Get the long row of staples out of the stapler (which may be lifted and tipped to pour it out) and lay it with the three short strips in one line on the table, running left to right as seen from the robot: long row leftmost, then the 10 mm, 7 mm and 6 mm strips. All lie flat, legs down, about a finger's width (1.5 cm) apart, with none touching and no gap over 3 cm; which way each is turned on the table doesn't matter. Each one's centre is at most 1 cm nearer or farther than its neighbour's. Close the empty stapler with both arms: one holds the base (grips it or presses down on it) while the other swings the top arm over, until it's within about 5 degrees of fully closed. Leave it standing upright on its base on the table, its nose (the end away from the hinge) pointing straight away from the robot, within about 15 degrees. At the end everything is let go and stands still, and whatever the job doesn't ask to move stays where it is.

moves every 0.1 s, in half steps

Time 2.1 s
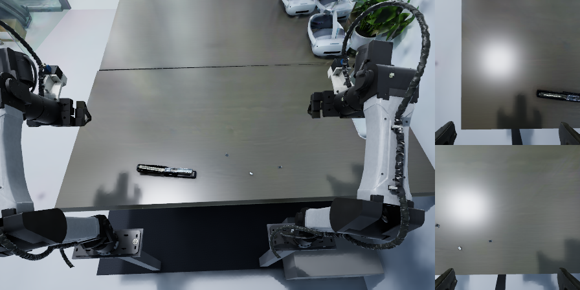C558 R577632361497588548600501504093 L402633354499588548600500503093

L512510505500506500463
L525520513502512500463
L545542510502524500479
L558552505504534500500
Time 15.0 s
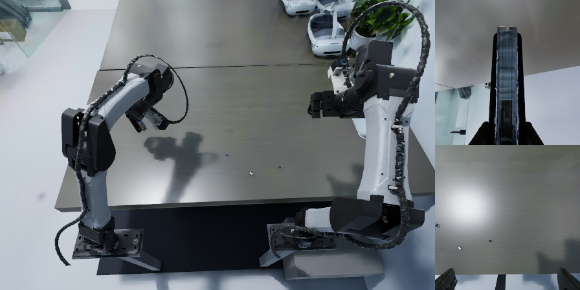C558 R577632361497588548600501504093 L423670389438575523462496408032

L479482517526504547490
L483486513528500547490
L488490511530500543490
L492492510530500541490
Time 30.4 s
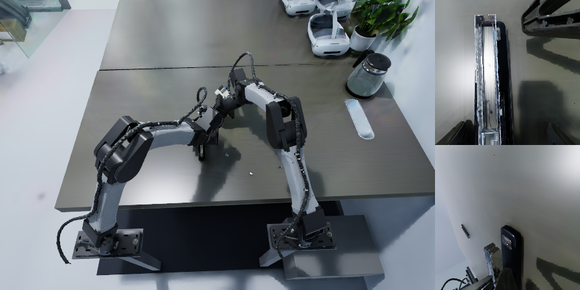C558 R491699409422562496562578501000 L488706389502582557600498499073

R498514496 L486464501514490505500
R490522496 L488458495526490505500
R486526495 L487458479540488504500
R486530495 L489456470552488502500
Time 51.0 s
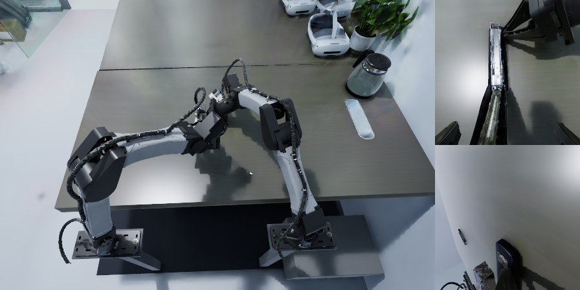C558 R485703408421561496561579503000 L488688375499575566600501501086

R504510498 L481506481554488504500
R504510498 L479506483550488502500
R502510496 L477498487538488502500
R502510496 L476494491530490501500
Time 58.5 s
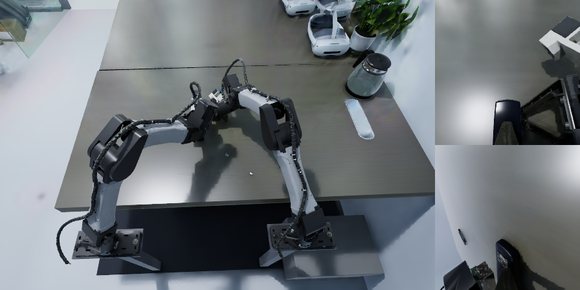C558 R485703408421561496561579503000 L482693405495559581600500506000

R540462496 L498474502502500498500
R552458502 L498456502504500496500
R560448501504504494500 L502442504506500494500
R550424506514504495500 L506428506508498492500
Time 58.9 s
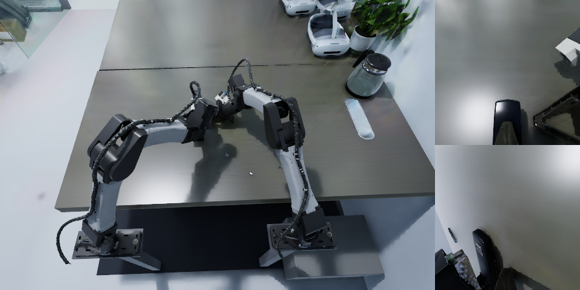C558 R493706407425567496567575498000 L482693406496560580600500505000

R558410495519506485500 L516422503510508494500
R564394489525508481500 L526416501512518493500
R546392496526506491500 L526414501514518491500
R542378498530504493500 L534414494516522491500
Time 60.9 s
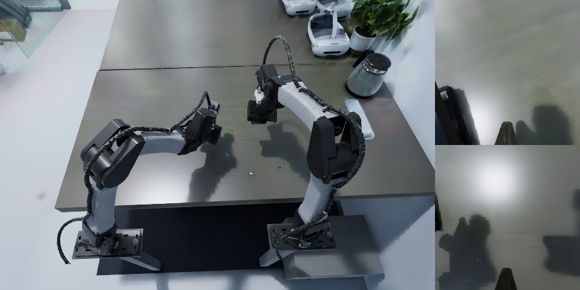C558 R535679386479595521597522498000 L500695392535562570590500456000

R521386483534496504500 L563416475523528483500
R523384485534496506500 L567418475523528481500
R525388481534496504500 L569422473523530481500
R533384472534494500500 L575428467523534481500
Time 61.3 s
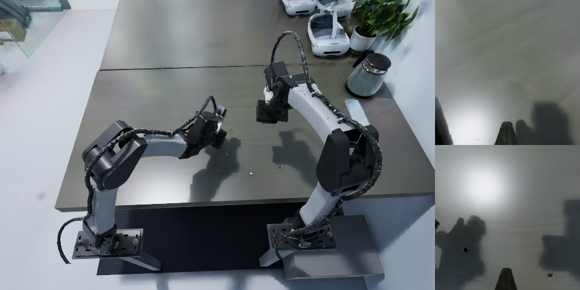C558 R542672382487596526599514499000 L506695388544560566584498446000

R519394481532494505500 L565430471521528483500
R521392479534494506500 L567436469519528483500
R525396477532494505500 L571444467519530483500
R535390470534494502500 L576452460519534483500
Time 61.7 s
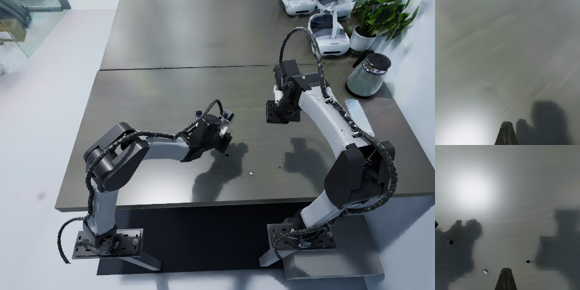C558 R551663376497595532600504499000 L514694383556557560574497433000

R519398479532492507500 L565458467517528485500
R519394481532492507500 L566466463515528487500
R521392483532490507500 L570468459515532487500
R527384485534492504500 L578468456515534485500
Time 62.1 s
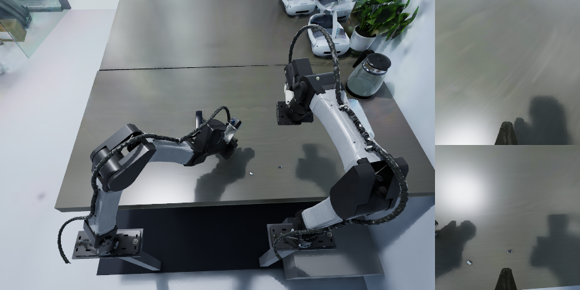C558 R559657371504594534600496500000 L521697377564557552564497424000

R510388496537492510500 L590466450515538483500
R492404502535490514500 L598460449517540481500
R478424507531490519500 L598450455519538479500
R474432511529492521500 L602444455519538477500
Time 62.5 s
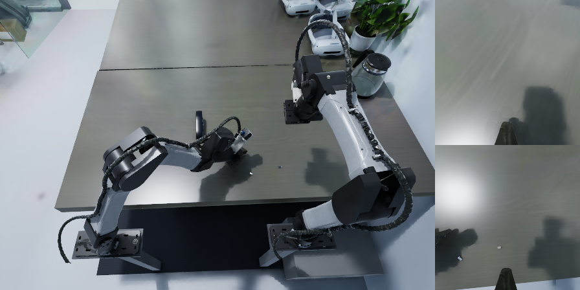C558 R562653369507593535600492501000 L531703368573557539550496413000

R473432513531492521500 L602444453519538477500
R471430515531492523500 L600446453517536477500
R471434515529492523500 L582444462515528479500
R473448513525494519500 L573442469515522479500
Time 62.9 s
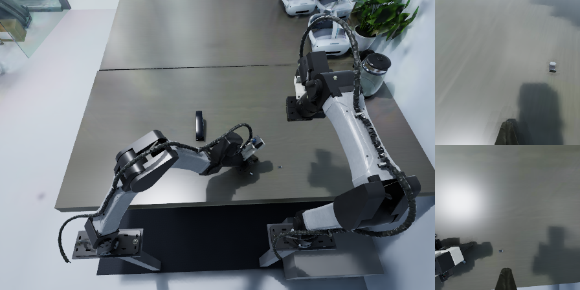C558 R562646370504590544600495501000 L541705361579554528536495407000

R476472509515494515500 L567440475515518479500
R482494507504496510500 L565440477515518481500
R486506505498498506500 L561440477513516481500
R494508502 L555440479513514481500
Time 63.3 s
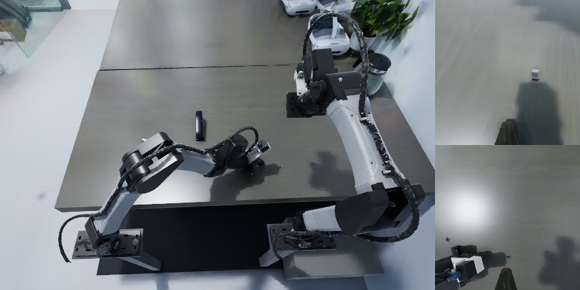C558 R560643371498587549600500503000 L546706358582553523529496405000

R498508500 L549442482513512483500
R500508500 L545444484511510483500
R500506500 L545444486511510483500
R502504500 L545444486511510483500
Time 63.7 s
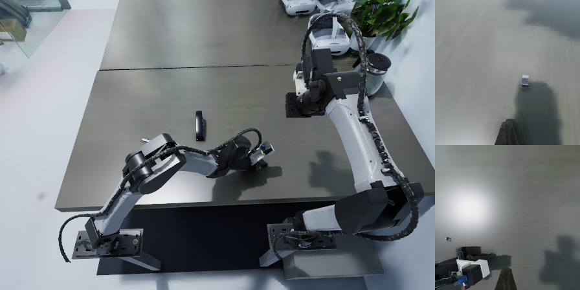C558 R559644371498588548600500504000 L549706357583552520526496404000

R504502498 L543444486511510483500
R502500498 L539444486511508485500
L534444488511506485500
L530444491511506485500
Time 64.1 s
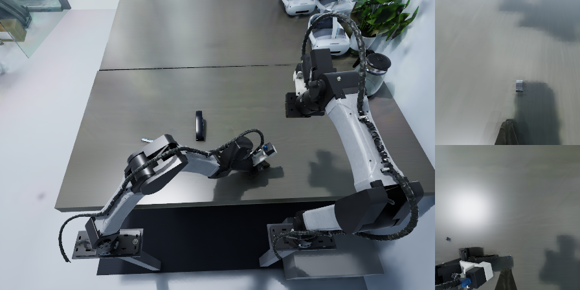C558 R559644371498588548600501503000 L551706356584551519524496403000

L528446493509504486500
L528446495509504486500
L528446495509504486500
L526446497509504488500
L520452499509502488500
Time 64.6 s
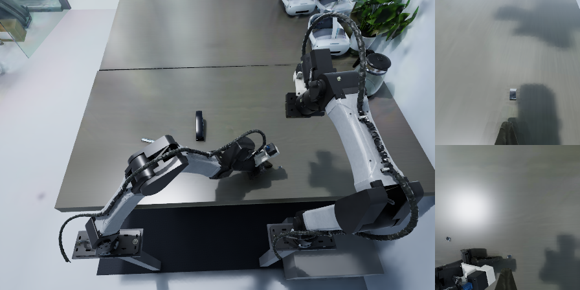C558 R559644371498588547600501503000 L553704354585549518522497403000

L512462501508500492500
L506472504504500494500
L502476504
L500478504
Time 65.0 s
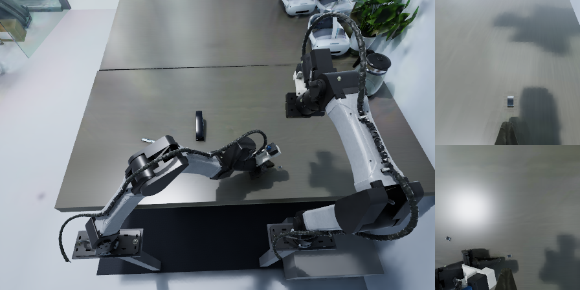C558 R559644371498588547600501503000 L554702354587547518522498402000

L500480504
L500484504
L500494504
L498502502
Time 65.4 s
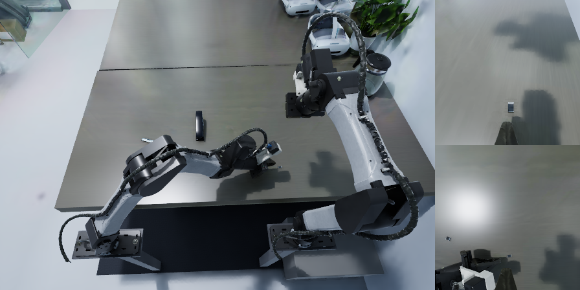C558 R559644371498588547600501503000 L554699354587545519522499402000

L498504502
L498506502
L498506500
L500504500
L500504498
L498506500
L498506498
L498506498
L510516498500502502527
L520526499500504502527
L520526501500504502520
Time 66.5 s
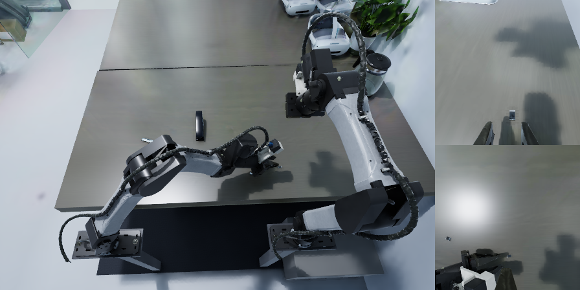C558 R559644371498588547600501503000 L557696356589542519521500402027

L520548497498506504500
L514568491494506508500
L514572491494506510500
L512564491494506510500
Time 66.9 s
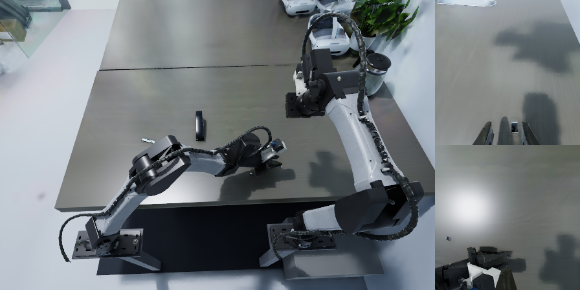C558 R559644371498588547600501503000 L560698357589542518520500402027

L510556490496506508500
L508556490496506508500
L503556488496504508500
L499562488496504508500
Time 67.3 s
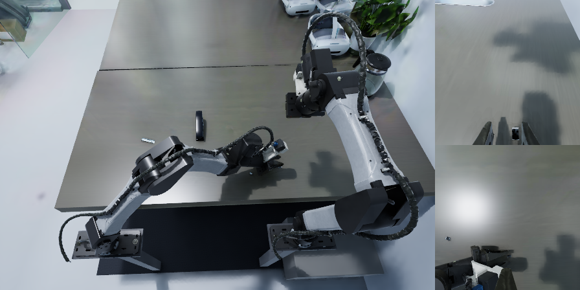C558 R559644371498588547600501503000 L561700357589542517518500402027

L497564488494502508500
L497558488496502508500
L497552488496502506500
L500544490496502506500
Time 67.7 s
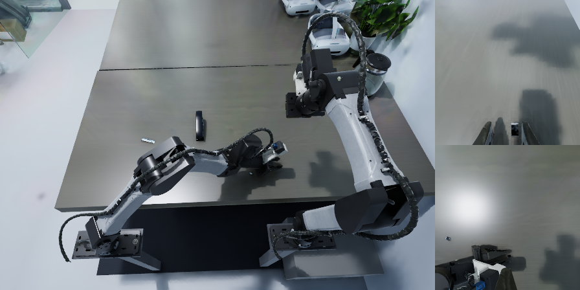C558 R559644371498588547600501503000 L561702357589543516518500402027

L500542490498502506500
L500540490498502506500
L500542490496502506500
L500536490
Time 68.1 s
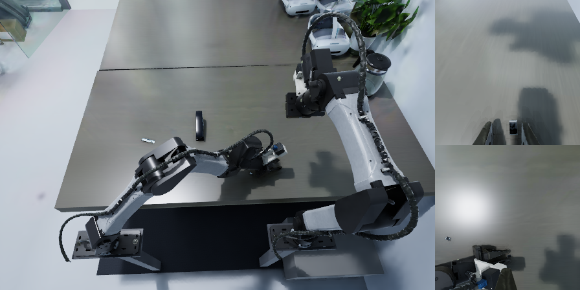C558 R559644371498588547600501503000 L561705356588544515517499402027

L500524494
L498510496
L498510498
L496510498
L498510496
L498510496
L496508498
L496508498
L496510498
L496508498
L496508498
L496508498500500502478
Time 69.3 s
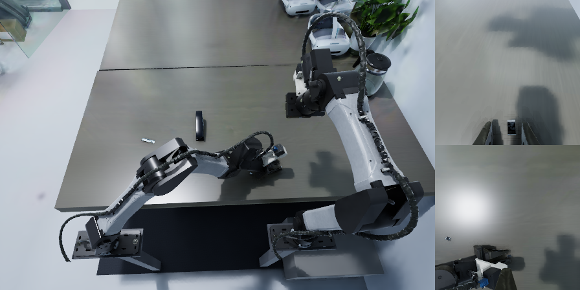C558 R559644371498588547600501503000 L561706356588544515517499401022

L496508498500500502478
L496508498498500502489
L496508496
L496508496
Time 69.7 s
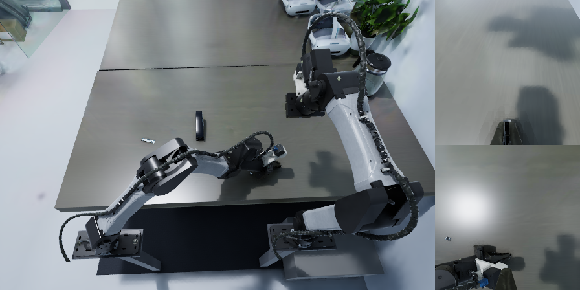C558 R559644371498588547600501503000 L561706356589544515517499401005

L496508496
L498484498500500500506
L500462500502500498500
L502448504504500496500
L502434510504500494500
L497430516504488494500
L491424522504478496500
L477420525506462496500
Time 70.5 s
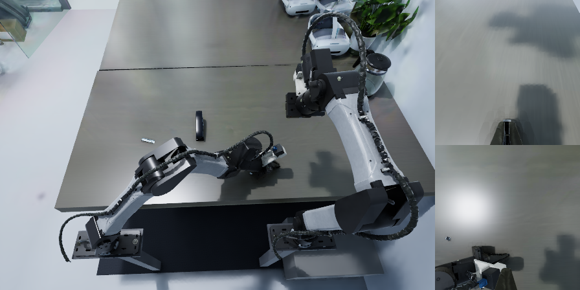C558 R559644371498588547600501503000 L559706356587547517520499402005

L467416526506452496500
L455412526506444496500
L449410528508438494500
L439408531508434492500
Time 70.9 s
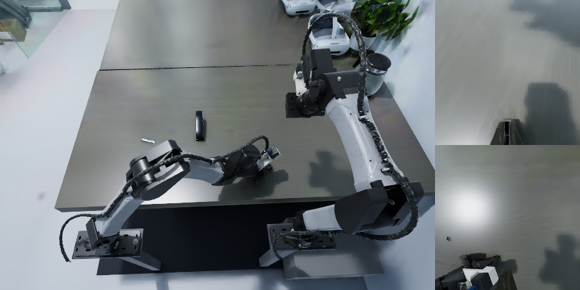C558 R559644371498588547600501503000 L551706354577554534540500409006

L433406533508432492500
L429406531508432490500
L425408531506432490500
L417414528504434492500
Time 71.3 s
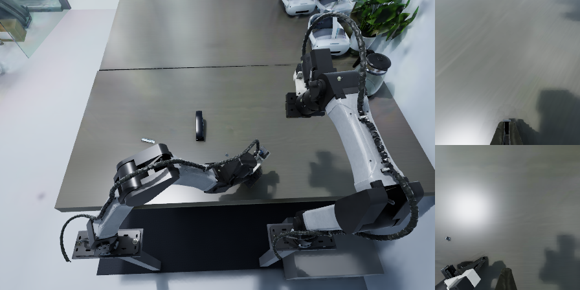C558 R559644371498588547600501503000 L541704353564558551561502421006

L411420524502434494500
L407424520498434496500
L403428516496434498500
L431434517498450496500
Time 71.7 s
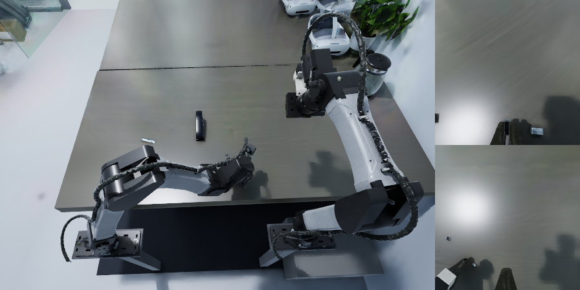C558 R559644371498588547600501503000 L526700353543564564581503442006

L425440513496452498500
L416446510490452500500
L432446509494460496500
L426442507490460496500
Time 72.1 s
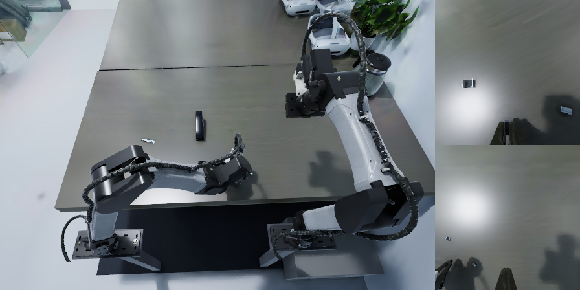C558 R559644371498588547600501503000 L516700351529571564590504456006

L418446508486458499500
L406450506478454503500
L400448509472454503500
L402448511468456501500
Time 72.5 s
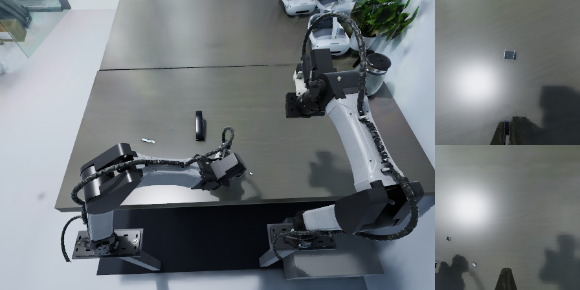C558 R559644371498588547600501503000 L503700349512582557596506472006

L408446506464460500500
L414450500462466498500
L420454498460470498500
L422456496458474496500
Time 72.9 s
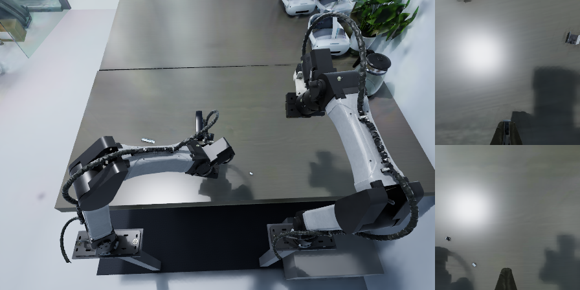C558 R559644371498588547600501503000 L489699349500593538599505487006

L426456495456478496500
L430456495454480494500
L434458495454484494500
L438462493454488494500
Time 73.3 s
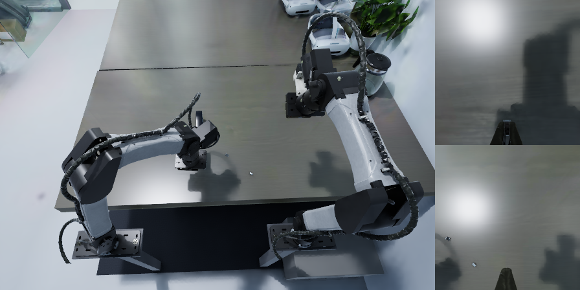C558 R559644371498588547600501503000 L478698349498599513600503498006

L438468491452492494500
L442476491450494496500
L446484492448496498500
L456486494452498498500
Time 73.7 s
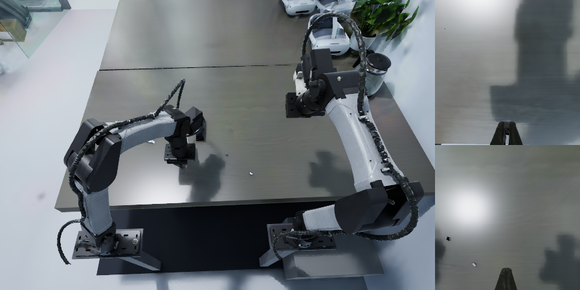C558 R559644371498588547600501503000 L470698349499600490600502503006

L464484496456500498500
L472480495466500498500
L478480497472500497500
L484480499478500497500
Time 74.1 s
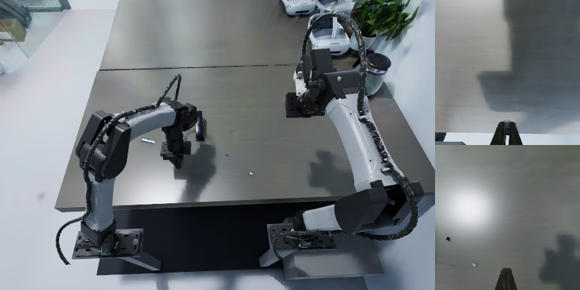C558 R559644371498588547600501503000 L466700350500595469600501504006

L488482505480500499500
L490486506488500499500
L490490506494500500500
L488492503
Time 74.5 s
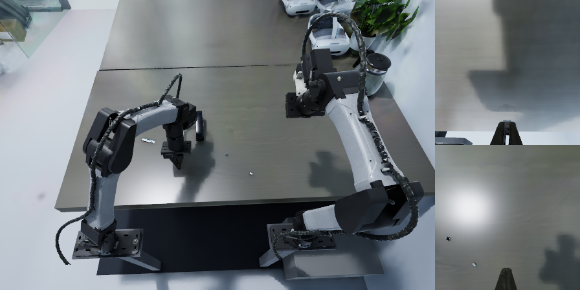C558 R559644371498588547600501503000 L466701350501593463600501503006

L490494504
L488498505
L490502504
L490504506
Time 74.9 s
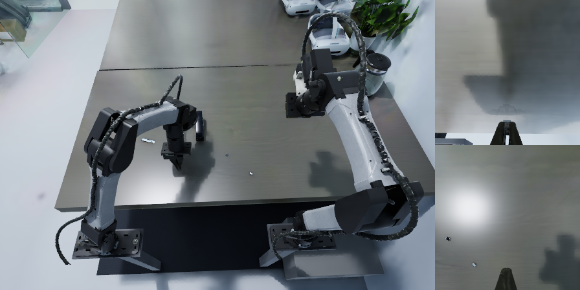C558 R559644371498588547600501503000 L466703350500592462600501503006

L490506506
L490504508
L490502510
L490502510
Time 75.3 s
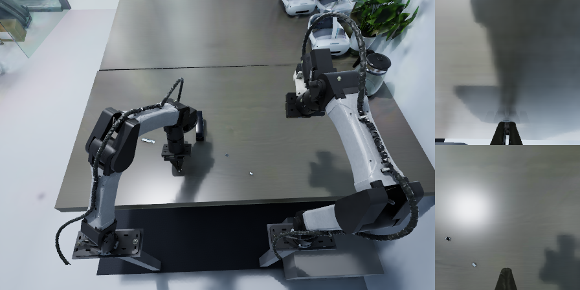C558 R559644371498588547600501503000 L466705350500592462600501503006

L490504508
L488508507
L488508507
L488508509
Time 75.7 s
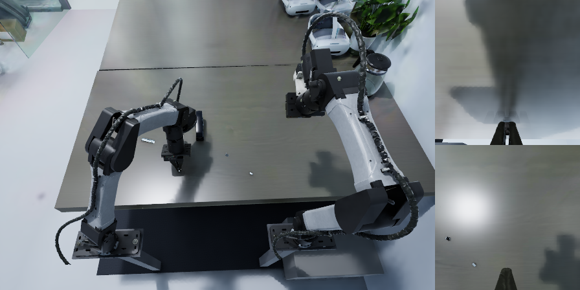C558 R559644371498588547600501503000 L466705349502592460600500504006

L490508508
L490508508
L488508509
L488508509
L488508509
L488508509
L488508509
L488508509
L488508509
L488508509
L488508509
L488508509
R488508503502500500527 L494500502502500502523
R476514505502500500527 L498494496500500500523
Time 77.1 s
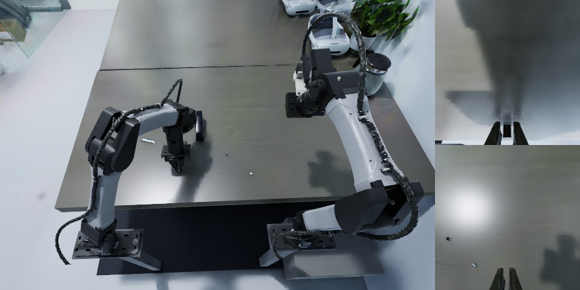C558 R559644371498588548600501503016 L466706349502592460600500504020

R452526502504500500520 L496490500500500502514
R440540497504502500500 L494488504
R432548491506504502500 L496472508504498500500
R431544489510506502500 L499456512508498498500
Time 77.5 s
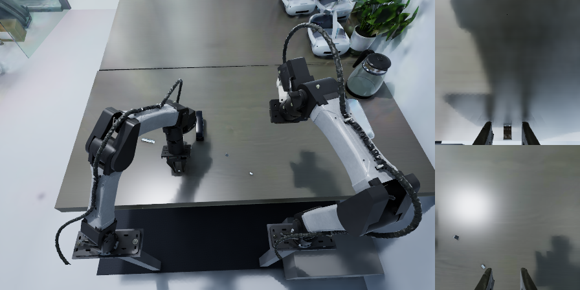C558 R548651370497588547600500508026 L466706349502592460600500505028

R436536491514510501500 L499444514512498495500
R436534493516510503500 L501434518516498493500
R436536493518512503500 L501424522518498491500
R436538491518512503500 L503418524520498489500
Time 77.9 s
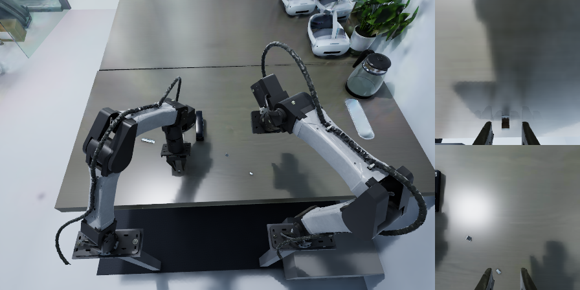C558 R535658367496586551600499509026 L466703350504593463600498504028

R458524496514512503500 L501430520518498491500
R458524498514512503500 L495434514518500495500
R452530496514512501500 L487434513518500499500
R440548491514510499500 L481432513520498501500
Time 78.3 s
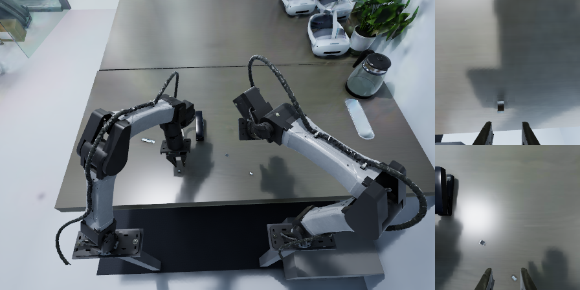C558 R526661365495582557600500508026 L467699351507594468600494504028

R454544492510508500500 L478438511518498501500
R458542494512512499500 L468436509520498503500
R452538494514512501500 L456436508522498505500
R441548489516510499500 L446432508526498507500
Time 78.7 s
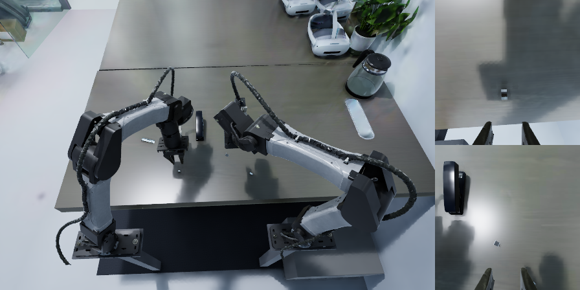C558 R516667362495579561600500507026 L465694351507596474600494504028

R455544490512508499500 L455438512524498505500
R462542492512510499500 L447434514530498507500
R456540492514512499500 L437434513534498506500
R445550487516510499500 L422426512538498508500
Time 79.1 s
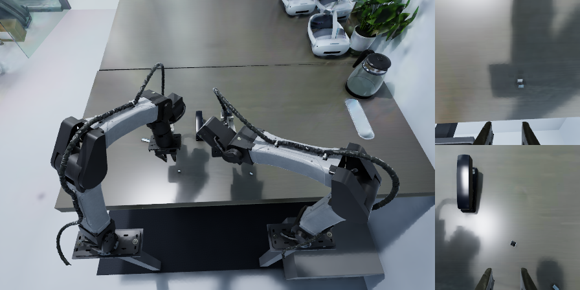C558 R506673360496576564600500507026 L459688351505598482600496504028

R459544488512508497500 L437432519534498504500
R462540492514508499500 L437432521536500504500
R460538492516510501500 L431436517536500506500
R447550486516510499500 L418430510540500508500
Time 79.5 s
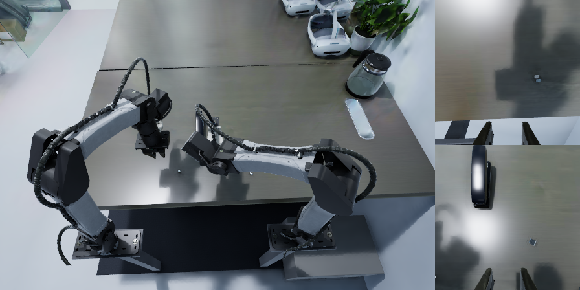C558 R497680357496573568600499507026 L450681351504600494600496504028

R459540488512506499500 L435434515536500506500
R458532492514508501500 L435432515536500506500
R450522496516508503500 L433434513534500506500
R436532493518508503500 L418432510536500508500
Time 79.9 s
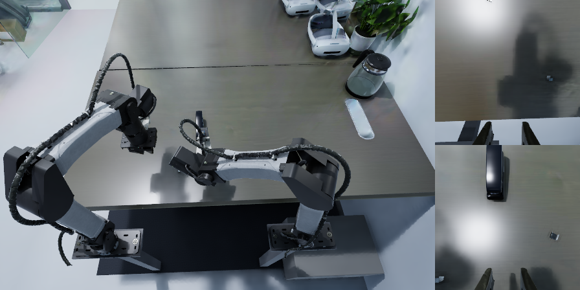C558 R489687354497571571600498506026 L442674351503600507600496504028

R452528492514506501500 L434438509532500507500
R456530492514506501500 L436434511530502509500
R452526494514508501500 L434434511528502509500
R440532493514508501500 L426430509528500509500
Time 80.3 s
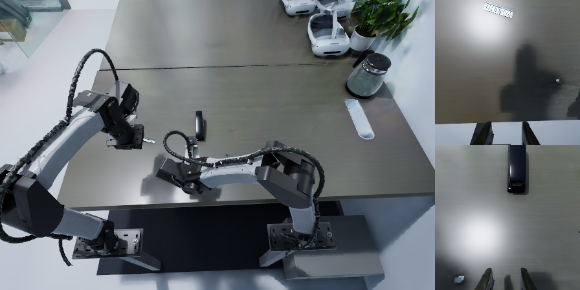C558 R479693352496568574600499506026 L434668352502599517600497504028

R456530492512506499500 L436432507526500507500
R470526491510506498500 L458444504522502507500
R478518497510506498500 L476456505518502507500
R474516499510506498500 L482462507516500505500
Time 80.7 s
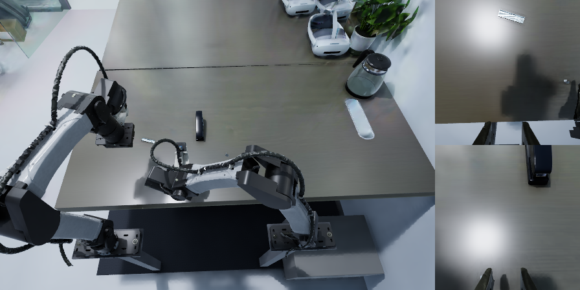C558 R471697350495566575600501505026 L429665352501598520600498503028

R482520495510504496500 L482464507516498505500
R490520494508504494500 L484464507516498505500
R496518496508504494500 L484464507516498505500
R494514498508504494500 L486466507514498503500
